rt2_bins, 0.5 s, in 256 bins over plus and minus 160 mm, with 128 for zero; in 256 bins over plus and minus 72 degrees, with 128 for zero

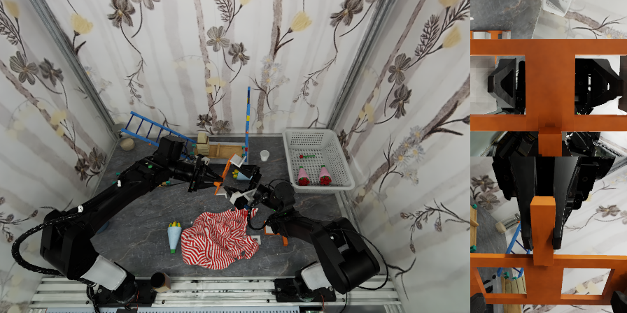R 305 -59 251, 48 86 15, 33 -34 88, 94. L 275 -14 277, -10 -94 -33, 34 -35 88, 14. Camera -123 -67 891, 63 0 -77, -1 -100 0

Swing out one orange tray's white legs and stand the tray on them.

0 130 132 130 130 126 127 1 129 128 128 128 128 128 255
